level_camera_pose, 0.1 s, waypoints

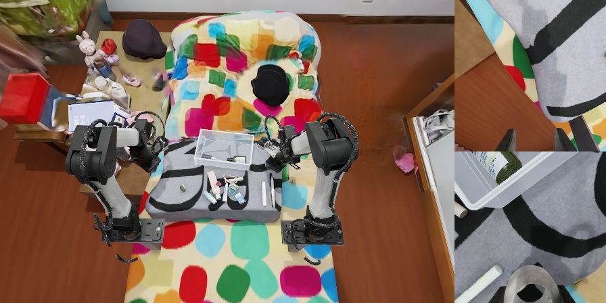R 182 1040 486, -31 93 18, 67 8 74, 39. L -316 999 452, 0 100 -1, 81 0 -58, 31. Camera 1132, 0 88 47, 100 1 0
R546760372469593518567508574039 L421750363500600499581500442031

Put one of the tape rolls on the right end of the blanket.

R546768382464586536572501569000 L421750363500600499581500441030
